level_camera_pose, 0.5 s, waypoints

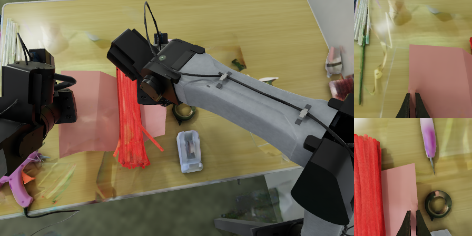R 12 544 272, 4 92 39, 100 -6 4, 8. L -225 542 242, -11 77 63, 99 4 13, 8. Camera 632, 8 93 35, 100 -9 0
R503636318504592539600494504008 L444636311489577563599504513008

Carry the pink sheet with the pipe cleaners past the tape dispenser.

R502627322500588547600498502000 L445627314489571569599500516000
